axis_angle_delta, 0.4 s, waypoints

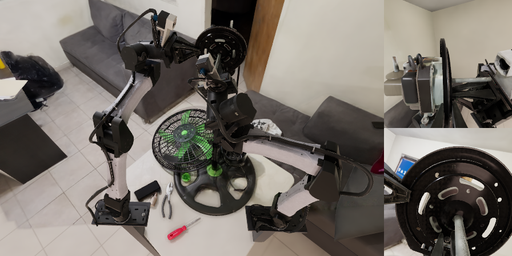R 289 -53 840, 95 -4 31, -17 -90 40, 7. L 319 14 868, -29 -94 16, -96 28 -10, 7. Camera -247 -6 1200, 63 5 -78, 4 -100 -3

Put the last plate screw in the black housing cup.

right position: -0.1 0.0 -0.2; rotation: -0.99 0.04 -0.14 6.5; gripper: 0.0
left gripper: 0.2
